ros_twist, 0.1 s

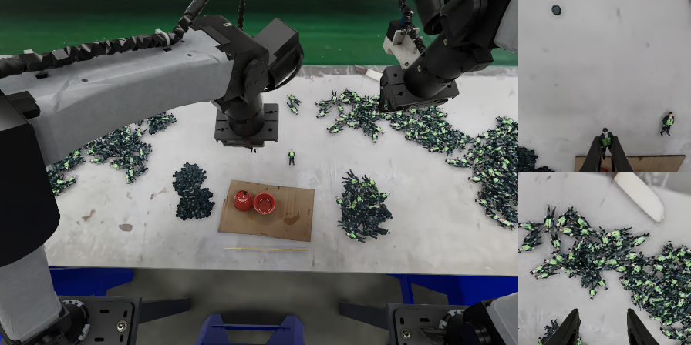R 372 -232 82, 16 5 -99, 21 -98 -2, 45. L 313 23 41, 5 -6 -100, -3 -100 6, 11. Camera 58 -4 548, 36 3 -93, 2 -100 -2

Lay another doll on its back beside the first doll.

right_twist: {linear: {x: -0.003, y: -0.002, z: 0.002}, angular: {x: -0.03, y: 0.00, z: 0.00}}
right_gripper: {position: 0.045}
left_twist: {linear: {x: -0.006, y: 0.004, z: -0.038}, angular: {x: 0.04, y: 0.05, z: 0.00}}
left_gripper: {position: 0.000}
